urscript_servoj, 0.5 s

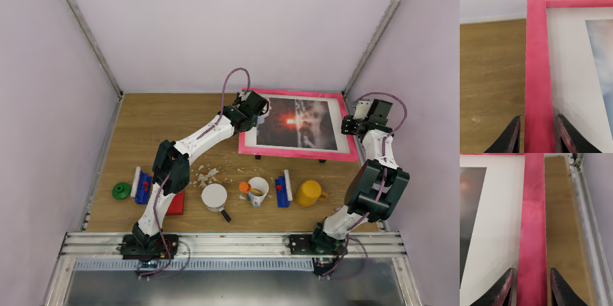R joints -24 93 71 -23 -16 -14, 429 -449 171, 72 -3 -69, -7 -100 -3, 21. L joints -45 127 119 -43 -30 -30, 463 -38 181, 74 -4 -67, -6 -100 -2, 21. Camera -173 16 950, 51 0 -86, 0 -100 0
servoj([-0.4234, 1.6317, 1.2370, -0.4022, -0.2769, -0.2385]) # right
rq_move(196) # right
servoj([-0.7865, 2.2167, 2.0821, -0.7437, -0.5250, -0.5188]) # left
rq_move(196) # left

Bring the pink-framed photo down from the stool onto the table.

servoj([-0.4290, 1.6078, 1.3716, -0.5503, -0.2732, -0.2500]) # right
rq_move(227) # right
servoj([-0.7921, 2.2574, 2.3219, -0.9282, -0.5284, -0.5257]) # left
rq_move(227) # left
